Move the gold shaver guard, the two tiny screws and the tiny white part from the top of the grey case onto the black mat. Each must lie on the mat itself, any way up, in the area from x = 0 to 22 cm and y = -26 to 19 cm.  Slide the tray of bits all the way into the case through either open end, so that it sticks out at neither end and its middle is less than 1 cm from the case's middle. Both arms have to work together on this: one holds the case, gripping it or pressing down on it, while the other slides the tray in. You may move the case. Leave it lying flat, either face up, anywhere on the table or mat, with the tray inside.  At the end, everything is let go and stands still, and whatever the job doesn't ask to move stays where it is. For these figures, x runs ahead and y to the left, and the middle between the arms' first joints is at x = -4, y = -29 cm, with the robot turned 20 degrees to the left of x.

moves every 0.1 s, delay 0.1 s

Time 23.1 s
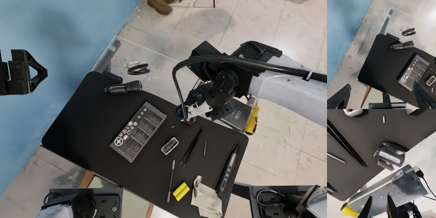C572 R542629292499600501463499593020 L438572291501587549600499499092

R533514513500498499500
R523512510
R518510509
R513507507
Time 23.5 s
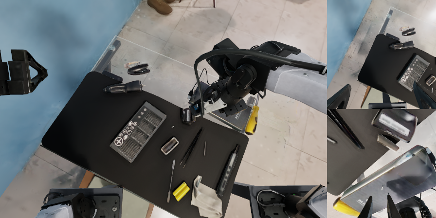C572 R552633295500600501463499593020 L438572291501587549600499499092

R511506506
R508504505
R506503504
R505502504
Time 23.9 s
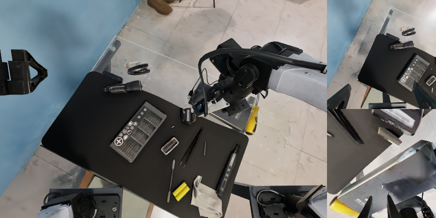C572 R554634296500600500462499593020 L438572291501587549600499499092

R505502504
R505502504
R505502504
R504502503
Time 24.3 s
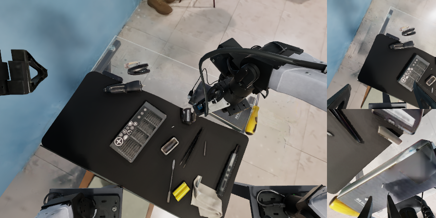C572 R554634296500600501462499593020 L438572291501587549600499499092

R503502502
R502502501
R501502501
hold
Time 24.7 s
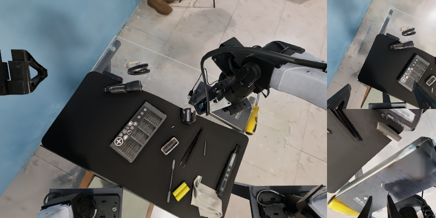C572 R555634297499600501462499592020 L438572291501587549600499499092

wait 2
R500506501
R500511502
R501515501
R502517500
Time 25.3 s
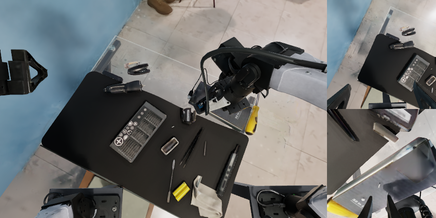C572 R554635298498600503462497592020 L438572291501587549600499499092

R502518499498500498500
R502519497497500498500
R503519496497500497500
R503517497497500497500
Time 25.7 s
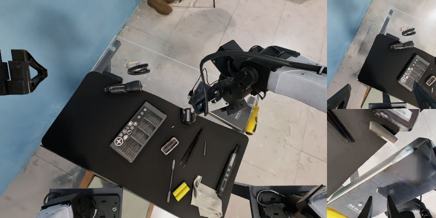C572 R554637298498600504462496592020 L438572291501587549600499499092

R502516497497500497500
R502515497497500498500
R502514497497500498500
R502512497497500498500
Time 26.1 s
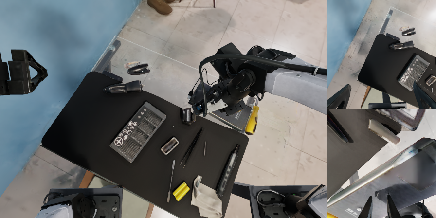C572 R554639298498600504462496592020 L438572291501587549600499499092

R502511497497500498500
R502510497497500498500
R502510497497500498500
R502508498
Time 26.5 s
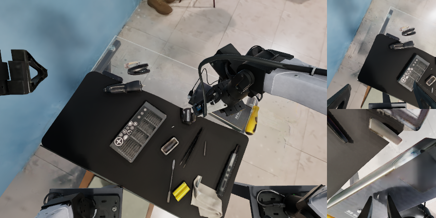C572 R554641298499600503462497592020 L438572291501587549600499499092

R501504499
R501503499
R501503499
R501503499
R501502499
R501503499
R501502499
R501502499
R501502499
R501502499
R501502499
R501502499500500499480
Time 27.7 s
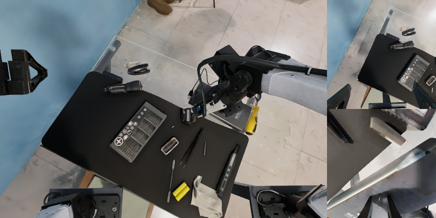C572 R554641298499600502462498592020 L438572291501587549600499499092

R501502499499500499480
R499502501500500500495
R499501501
hold
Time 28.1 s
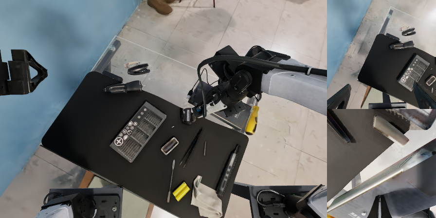C572 R555641297500600501462499592002 L438572291501587549600499499092

hold
R499494501
R499487501
R495472501
R490456500
R468454497506500503499
R450458491508501504499
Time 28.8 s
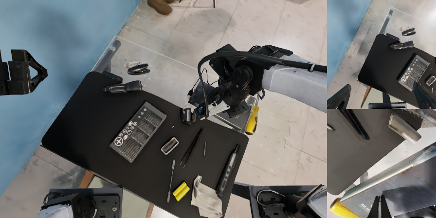C572 R556638294504600495462506592002 L438572291501587549600499499092

R433468476507501504499
R426476470505503505499
R429484469504504504499
R433487469503506504499
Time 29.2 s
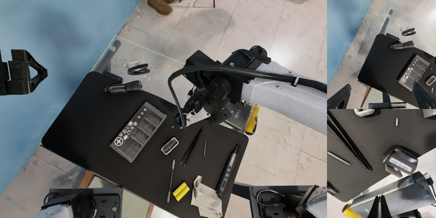C572 R537632286504600498458504591002 L438572291501587549600499499092

R447496476503506504499
R457505483503506505499
R473511492503505505499
R481512497503504505499
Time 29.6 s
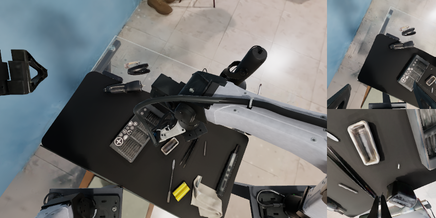C572 R523637278505600498460504592002 L438572291501587549600499499092

R490509496502503504499
R494509494
R494506494
R493504495
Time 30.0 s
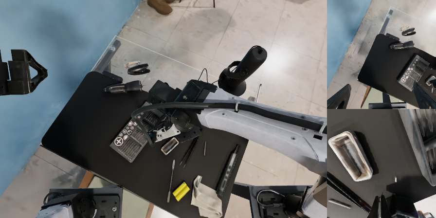C572 R522643278503600499463502593002 L438572291501587549600499499092

R493501495
R493500495
R493498495
R492498496
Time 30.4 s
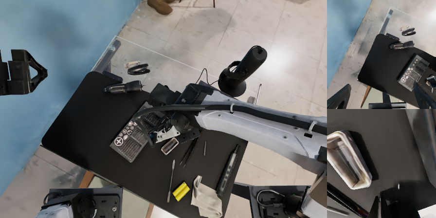C572 R522646278503600499463502593002 L438572291501587549600499499092

R492496496501500502519
R492494495501500502519
R492492496501500503513
R492492497501500503500
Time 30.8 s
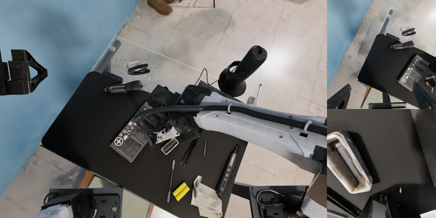C572 R522647278504600499463503593019 L438572291501587549600499499092

R492492497501500503500
R492492497501500503500
R492492497501500503500
R492492497501500503500
R492492497501500503500
R492492497501500503500
R493492498501499503500
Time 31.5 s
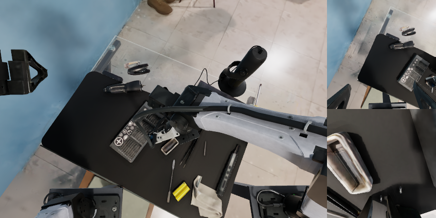C572 R521647277504600499463503593020 L438572291501587549600499499092

R495493500
R497493502
R497493502
R498493502
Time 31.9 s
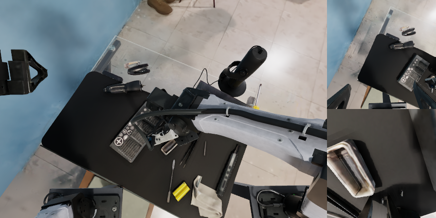C572 R520648276503600499462502593020 L438572291501587549600499499092

R498493502
R498494502
R499496502
R500499502
